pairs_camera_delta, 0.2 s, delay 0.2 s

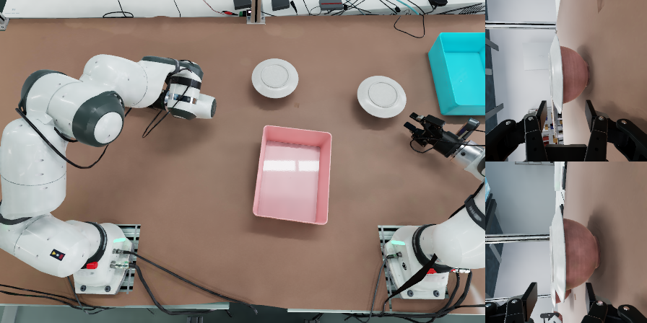R 604 -149 1051, -66 -63 41, 13 45 88, 56. L -430 -258 1121, -94 -21 28, 19 37 91, 55. Camera 1046, -2 -32 -95

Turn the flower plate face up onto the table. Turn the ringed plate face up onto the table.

R: position x=-3 y=-12 z=+10 rotation rx=+1.8 ry=+0.3 rz=+1.1 grip=-1 | L: position x=-13 y=-12 z=+2 rotation rx=+1.3 ry=-1.3 rz=+1.5 grip=+1
